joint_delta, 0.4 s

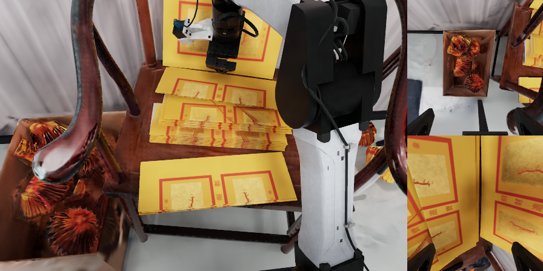R joints 13 125 116 -58 12 -63, 510 -153 144, 40 -13 -91, 87 -26 42, 94. L joints 13 78 98 -84 6 11, 279 277 314, 45 0 -89, 0 -100 0, 95. Camera -28 -23 562, 57 -10 -81, -11 -99 4

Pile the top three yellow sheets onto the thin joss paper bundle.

R502497498497503503501
